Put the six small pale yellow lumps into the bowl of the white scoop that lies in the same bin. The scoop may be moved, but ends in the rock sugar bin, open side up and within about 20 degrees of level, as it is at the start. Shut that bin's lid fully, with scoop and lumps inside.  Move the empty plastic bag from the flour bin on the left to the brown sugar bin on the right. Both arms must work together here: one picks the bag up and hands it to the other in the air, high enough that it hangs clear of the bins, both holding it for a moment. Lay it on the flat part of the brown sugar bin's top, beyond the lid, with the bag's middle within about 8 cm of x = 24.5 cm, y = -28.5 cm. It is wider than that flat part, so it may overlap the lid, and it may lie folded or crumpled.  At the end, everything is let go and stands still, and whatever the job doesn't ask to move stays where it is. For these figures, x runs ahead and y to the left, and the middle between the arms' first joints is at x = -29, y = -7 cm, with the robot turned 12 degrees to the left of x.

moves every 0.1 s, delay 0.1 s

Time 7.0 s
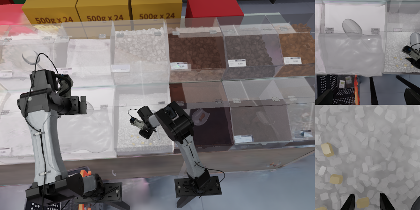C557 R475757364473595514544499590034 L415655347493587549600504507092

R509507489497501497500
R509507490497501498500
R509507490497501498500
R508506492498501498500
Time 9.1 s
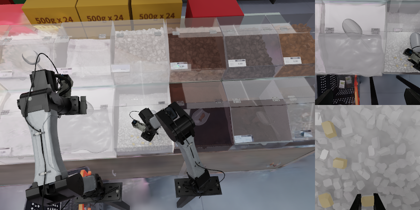C557 R479754360477596513544499590017 L415655347493587549600504507092

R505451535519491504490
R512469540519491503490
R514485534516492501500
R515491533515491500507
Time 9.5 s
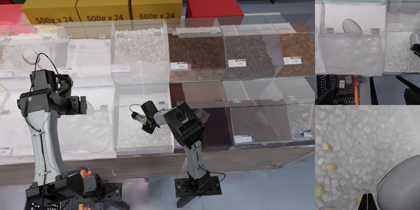C557 R481743372471591529539483591003 L415655347493587549600504507092

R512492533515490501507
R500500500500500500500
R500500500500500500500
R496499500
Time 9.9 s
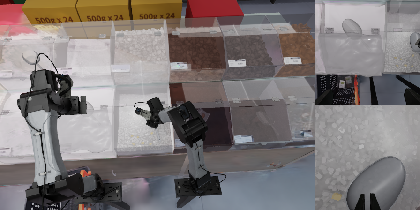C557 R484742376471589535536476590009 L415655347493587549600504507092

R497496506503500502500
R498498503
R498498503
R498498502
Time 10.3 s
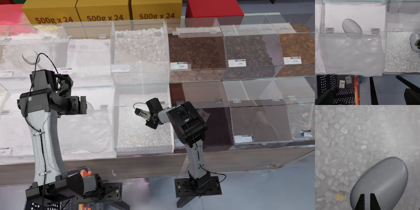C557 R483741378470588537537475590009 L415655347493587549600504507092

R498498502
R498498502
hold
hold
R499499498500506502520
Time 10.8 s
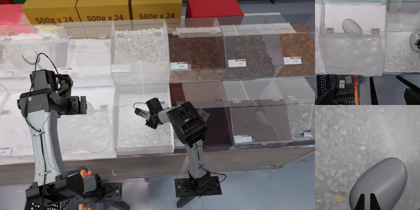C557 R483741378470588537537475590009 L415655347493587549600504507092

R499498494500513503520
R500499489500520503509
R499496487500524503500
R499491490502528504500
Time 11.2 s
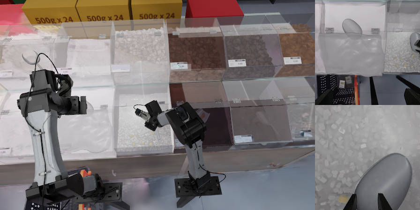C557 R483744374474588539549477584029 L415655347493587549600504507092

R500487493504530505500
R502486493504531505500
R503487493504531505500
R503487493504532505500
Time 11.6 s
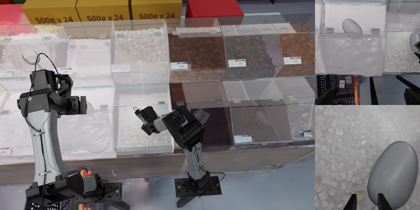C557 R482743371482587546570478568029 L415655347493587549600504507092

R504488492504532505500
R505489492504532505500
R505489494504532505500
R504489496505532505500
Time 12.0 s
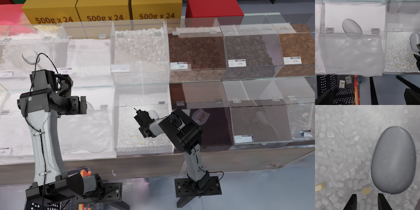C557 R484743367495587549587479545029 L415655347493587549600504507092

R501488500506532506500
R497487505508532506500
R496490507508532506500
R498495505507532505500
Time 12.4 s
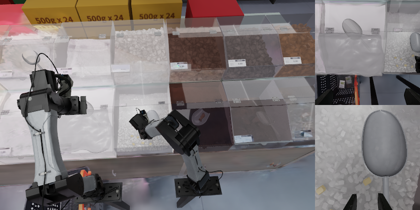C557 R485742364507586551597482518029 L415655347493587549600504507092

R499498504506532505500
R498498505507531506500
R497497506508531506500
R497498505507530505500
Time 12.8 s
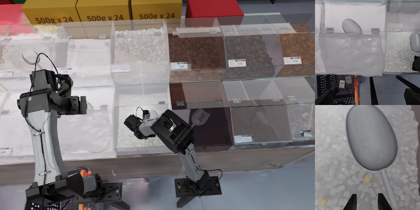C557 R486743363520586547598484489029 L415655347493587549600504507092

R497499505507530505500
R496500505508530505500
R496501505508530505500
R497505506508530505500
